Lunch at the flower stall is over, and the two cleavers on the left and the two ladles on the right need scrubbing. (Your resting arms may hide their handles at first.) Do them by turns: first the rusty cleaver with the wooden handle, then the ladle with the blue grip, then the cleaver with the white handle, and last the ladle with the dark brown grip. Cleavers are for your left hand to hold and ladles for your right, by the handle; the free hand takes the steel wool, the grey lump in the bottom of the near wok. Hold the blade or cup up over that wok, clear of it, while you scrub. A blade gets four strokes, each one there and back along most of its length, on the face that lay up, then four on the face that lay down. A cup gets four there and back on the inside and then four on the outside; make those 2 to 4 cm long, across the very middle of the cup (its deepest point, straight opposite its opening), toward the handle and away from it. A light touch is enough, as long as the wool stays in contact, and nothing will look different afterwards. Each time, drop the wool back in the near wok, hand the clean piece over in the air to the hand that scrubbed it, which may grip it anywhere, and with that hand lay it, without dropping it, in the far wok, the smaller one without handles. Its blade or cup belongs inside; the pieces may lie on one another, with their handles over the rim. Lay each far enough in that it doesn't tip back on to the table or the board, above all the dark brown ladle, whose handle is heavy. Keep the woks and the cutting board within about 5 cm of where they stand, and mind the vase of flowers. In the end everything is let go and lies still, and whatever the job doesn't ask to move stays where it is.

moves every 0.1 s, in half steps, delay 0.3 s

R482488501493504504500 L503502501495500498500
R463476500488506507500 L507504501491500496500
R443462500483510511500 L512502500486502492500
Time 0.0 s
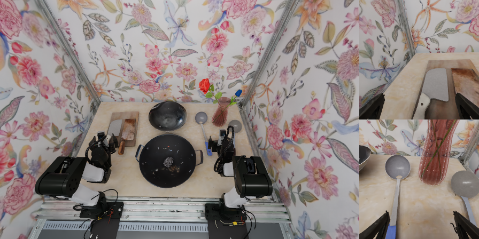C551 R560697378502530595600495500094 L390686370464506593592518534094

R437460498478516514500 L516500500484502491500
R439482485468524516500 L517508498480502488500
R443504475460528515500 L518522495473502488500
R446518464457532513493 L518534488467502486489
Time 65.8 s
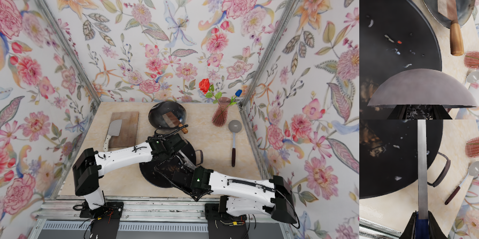C551 R525687319516579559563445555018 L493686352518580557562446557032

R513508491493500495490 L458474507498500505490
R515508490492502493490 L461468503499498503490
R503506496496500497490 L484500504
R494504501499500503490 L499530507496502505490
R493504504502498504490 L513540507
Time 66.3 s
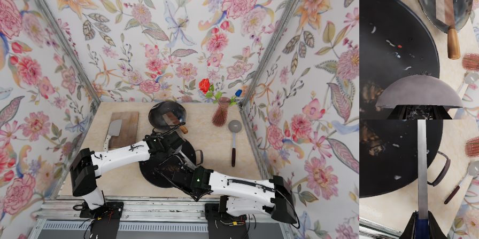C551 R526687319517579559563445555018 L491683353518580557561445558032

R489502506 L525546504497500504490
R489502506504498503490 L529542498
R490502508 L529532495496502502490
R499504503500498500490 L505514504
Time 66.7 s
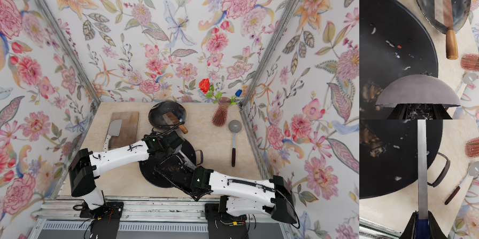C551 R525686319516579560563445555018 L491683353518580558561445557032

R508506498497500495490 L485500510499500503490
R511508494494500494490 L471492509498500505490
R513508491494500494490 L458484507497500506490
R515510490493502492490 L457474505498500505490
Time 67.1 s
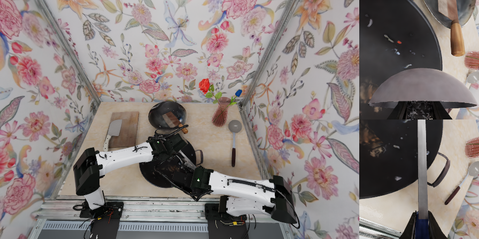C551 R525686319516579559563445555018 L494687352518580557562446557032

R515510490492502493490 L463468502499500503490
R504508495496500497490 L485500502
R496504502501500502490 L499530507496502505490
R493504504 L513540507496500505490
R490502508504498503490 L525544504
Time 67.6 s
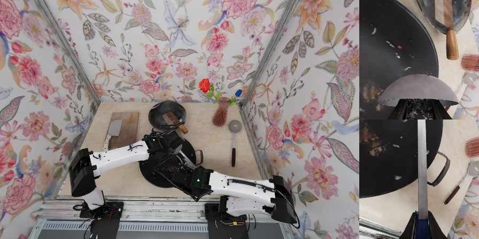C551 R525686319517579559563445555018 L491682353518580558560445557032

R490502508 L529540498497502504490
R490502508505498504490 L531526494
R499504503500498500490 L506510503
R510506497497500495490 L486498512499500503490
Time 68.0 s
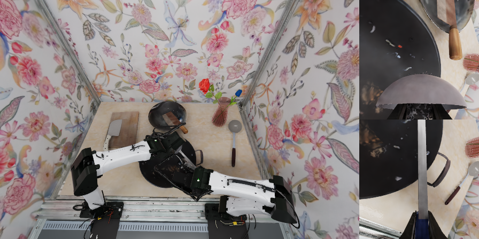C551 R525686319516579560563445555018 L492686353517580557561446558031

R515508494496500493490 L472492511
R518510490493500492490 L461484508497500506490
R518510490493500492490 L461474503497500504490
R518510490492500493490 L466468500
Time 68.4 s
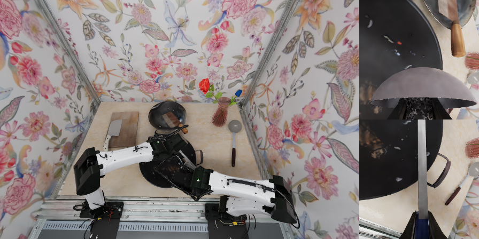C551 R525686319516579560563446555018 L493687353517580557562446557031

R507508496496500497490 L487496501
R496504502500500500490 L504524507
R496504505501498502490 L517532506498502501490
R492502507504498503490 L530536504
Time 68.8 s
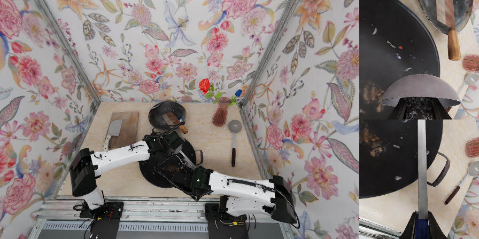C551 R525686319516579559563445555018 L490684353517580557561446558031

R490502508 L531534499
R492502507 L531528494
R501504502501498497490 L508512502
R510506497497500495490 L488498511499500503490
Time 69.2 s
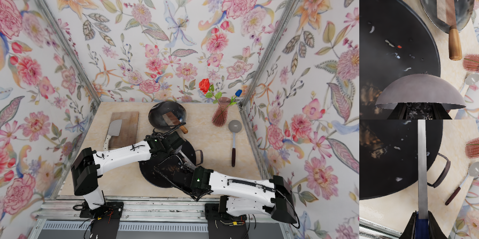C551 R525686319516579560563446555018 L492686353517580557561446558031

R513508495494500494490 L472490511
R516510491493502492490 L460484506497500506490
R518510490493502492490 L459474504497500504490
R518510490492502493490 L463470500
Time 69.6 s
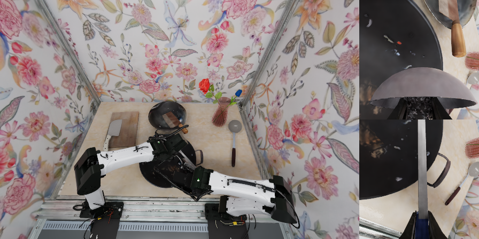C551 R525686319516579560563446555018 L494687353517580557562446558031

R507508496495500496490 L490490494496502502490
R500506500497500499490 L503508494
R496506502500498500490 L511516496
R498506501 L513508491
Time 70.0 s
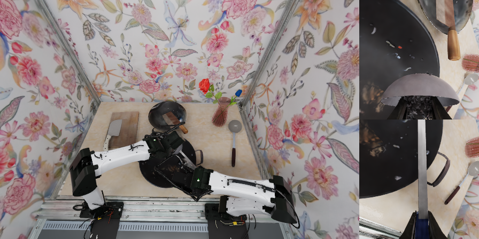C551 R525686319516579559563445555018 L491684353518580557560445558031

R498506501 L512502489
R500506500 L509496488498500501490
R500506500 L505492488
R500506500 L503494489
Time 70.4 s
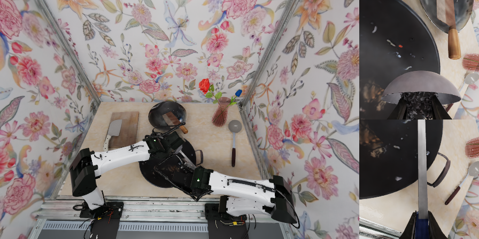C551 R525686319516579560563445555018 L491684352518580557561446558031

R500506500 L502488487
R500506500 L505484488500502500490
R503506501 L502486492
R504506500 L500488496
